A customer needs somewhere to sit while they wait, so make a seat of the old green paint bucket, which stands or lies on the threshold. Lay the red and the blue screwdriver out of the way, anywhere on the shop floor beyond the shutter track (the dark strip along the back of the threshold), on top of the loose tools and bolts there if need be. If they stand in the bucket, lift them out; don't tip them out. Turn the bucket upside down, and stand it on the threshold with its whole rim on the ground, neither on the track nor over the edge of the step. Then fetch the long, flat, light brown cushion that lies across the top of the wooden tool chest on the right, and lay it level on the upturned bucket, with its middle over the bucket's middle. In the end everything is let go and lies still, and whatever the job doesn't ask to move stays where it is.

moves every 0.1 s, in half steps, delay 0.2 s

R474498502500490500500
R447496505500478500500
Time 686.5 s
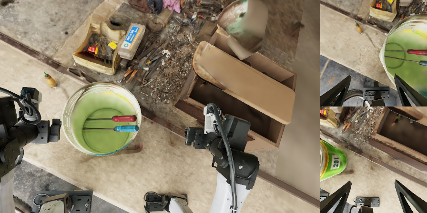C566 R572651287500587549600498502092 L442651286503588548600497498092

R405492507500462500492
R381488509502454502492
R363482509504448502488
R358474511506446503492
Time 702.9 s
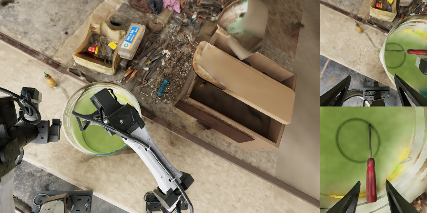C566 R497673300498595532492468594052 L442651286503588548600497498092

R500494498
R500492498
R500492498
R500492498
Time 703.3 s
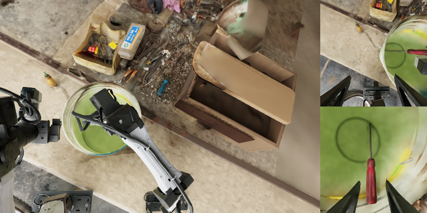C566 R497674300498595532490468594052 L442651286503588548600497498092

R502492498
R502492498
R502492498
R502492498
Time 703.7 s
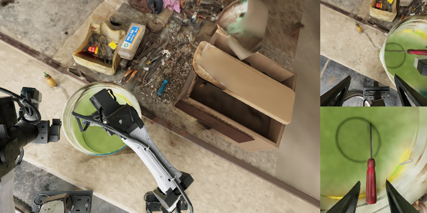C566 R497674300498595532489468594052 L442651286503588548600497498092

R502492498
R502492498
R500494500
hold
hold
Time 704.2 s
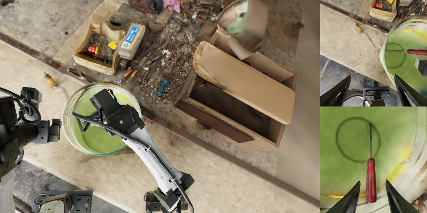C566 R498673300498595533489467594052 L442651286503588548600497498092

hold
R502522502498498500500
R503544506496498502500
R508562505494496499500
R508566505494494499500
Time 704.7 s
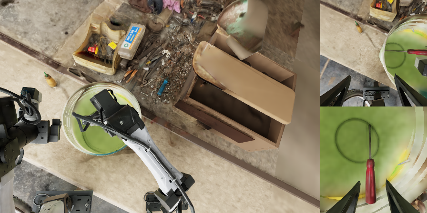C566 R497674301497594534489466593052 L442651286503588548600497498092

R509560507494496499500
R509552509494498501500
R505546511
R505544511
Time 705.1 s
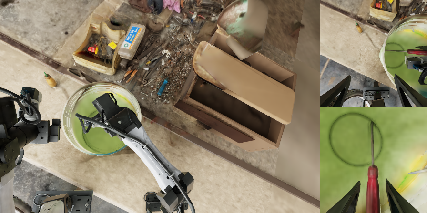C566 R497685302497594533486467593052 L442651286503588548600497498092

R506532505496500502460
R506520501494500499460
R506512501494500499469
R504512498494500499472
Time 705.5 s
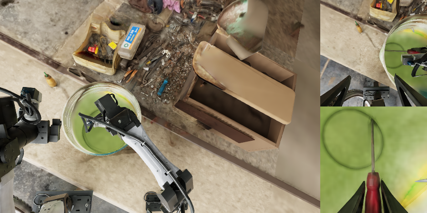C566 R497690304496594533486467593030 L442651286503588548600497498092

R504510498494500499472
R504510498494500499472
R504510500
R504510500
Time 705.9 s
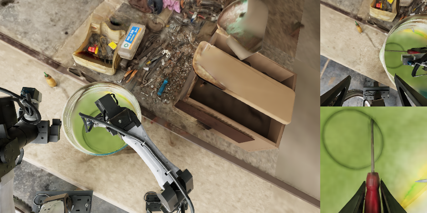C566 R497690304496594533486467593029 L442651286503588548600497498092

R502508502
R502508502
R502508502
R502508502
R502508502
R502508502
R500494500500498498490
R498478498504496496490
R496464498507494495490
R496450498509494493490
R494436503517492492490
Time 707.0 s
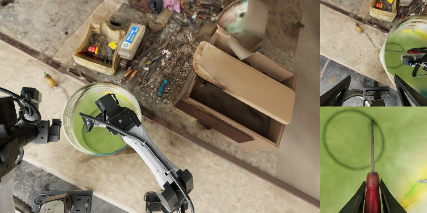C566 R497690303495595531486469594029 L442651286503588548600497498092

R493426509523492492490
R493424507525492492490
R494418503525492492490
R496414502525492494490
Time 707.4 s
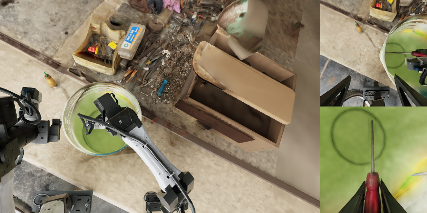C566 R499684301499595531481469593029 L442651286503588548600497498092

R498408500526490496490
R502402498528490497490
R509394493532490499490
R511382491536490503490
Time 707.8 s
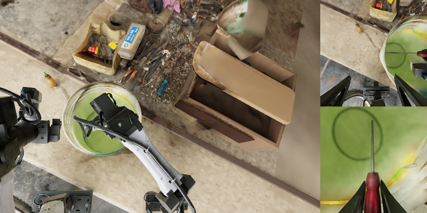C566 R499677300502593536475466591029 L442651286503588548600497498092

R517374488536492505490
R521370486537492509490
R524372484537494511490
R526370482539496516490
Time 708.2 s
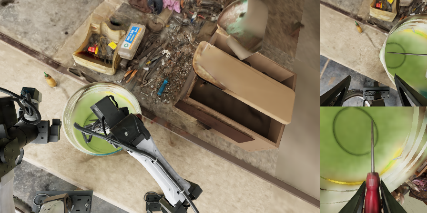C566 R501665298500590544471457586029 L442651286503588548600497498092

R526368480538496520490
R524366480540498524490
R524364482540500526490
R519374486538502528490
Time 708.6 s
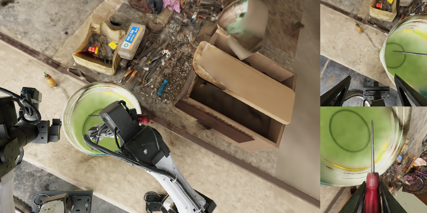C566 R505650295492583556472445578029 L442651286503588548600497498092

R517384488534504525490
R515406489528506523490
R515420491524506518490
R511438495521506514490
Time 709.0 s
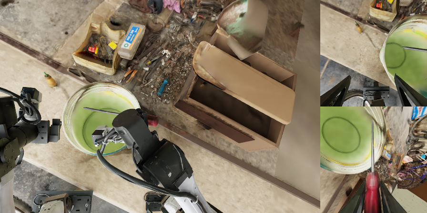C566 R507635292482573566478432570029 L442651286503588548600497498092

R508448497517506512490
R508454497515506509490
R508456497515506509490
R508458497513506509490
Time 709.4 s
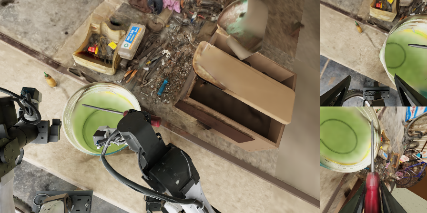C566 R508631292480570568481429567029 L442651286503588548600497498092

R508460497513506509490
R506464497513504509490
R504476496507502507490
R500490498
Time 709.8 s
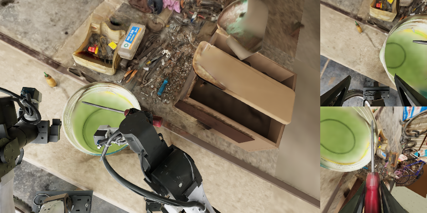C566 R509628292479567571483426565029 L442651286503588548600497498092

R496502502
R496510502
R496512502
R496510502
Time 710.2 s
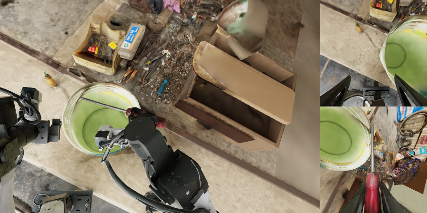C566 R509625291478563574486423562029 L442651286503588548600497498092

R496510502
R496510504
R496508504
R496506502
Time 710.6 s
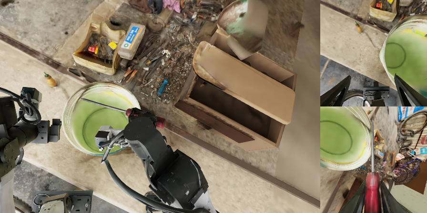C566 R510625291478564574486423563029 L442651286503588548600497498092

R498506502
R498504502
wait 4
R508506525499512508490
R517510550499526516490
R532524583496546526490
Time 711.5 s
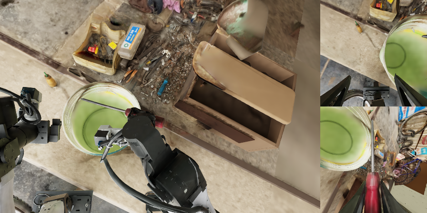C566 R509625292478564573486423563029 L442651286503588548600497498092

R544536607491558531490
R553544617491566537490
R557544622494570544490
R559538618500572548490
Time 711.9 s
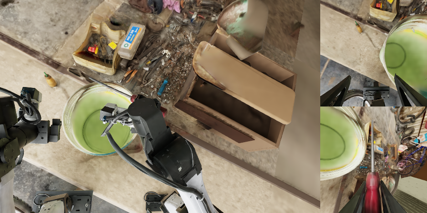C566 R512627303485563576505423564029 L442651286503588548600497498092

R562536614502572548490
R564536612504572549490
R564534614507574551490
R564536610509576551490
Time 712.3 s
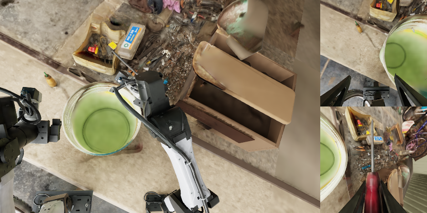C566 R522639326501565576547433557029 L442651286503588548600497498092

R566538609513576553490
R566552607515576554490
R567562605515576554490
R565580598515574554490
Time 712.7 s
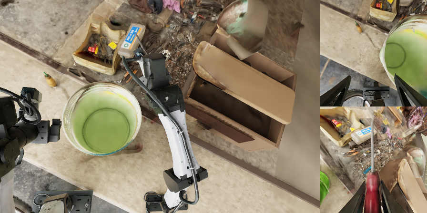C566 R529648343511567574575446538029 L442651286503588548600497498092

R562592594517574554490
R549604581517574552490
R538612572517576550490
R521622560518576544490
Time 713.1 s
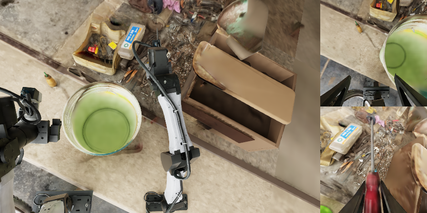C566 R539667362521568570595470500029 L442651286503588548600497498092

R511624551518574540490
R509624537515564530490
R507620529514552521490
R505602516511536511490
